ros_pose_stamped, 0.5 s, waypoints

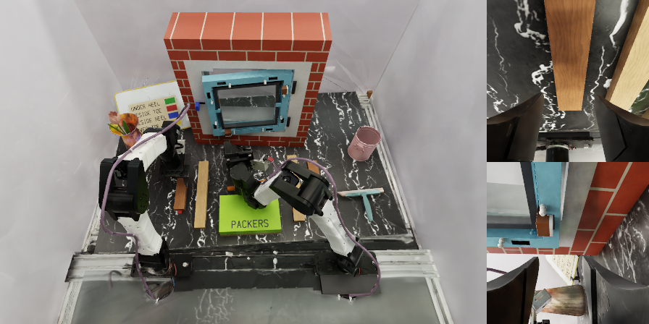R 408 77 103, 100 7 -5, -5 -12 -99, 50. L 289 273 58, 1 -1 -100, 1 -100 1, 56. Camera -179 -1 964, 52 3 -85, -1 -100 -4
right_pose: {position: {x: 0.4081, y: 0.0769, z: 0.1030}, orientation: {x: -0.558, y: 0.464, z: -0.497, w: 0.475}}
right_gripper: {position: 0.0496}
left_pose: {position: {x: 0.2888, y: 0.2730, z: 0.0577}, orientation: {x: 1.000, y: 0.006, z: 0.007, w: 0.007}}
left_gripper: {position: 0.0560}

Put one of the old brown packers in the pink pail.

right_pose: {position: {x: 0.4388, y: 0.0772, z: 0.1240}, orientation: {x: -0.521, y: 0.477, z: -0.502, w: 0.499}}
right_gripper: {position: 0.0499}
left_gripper: {position: 0.0562}
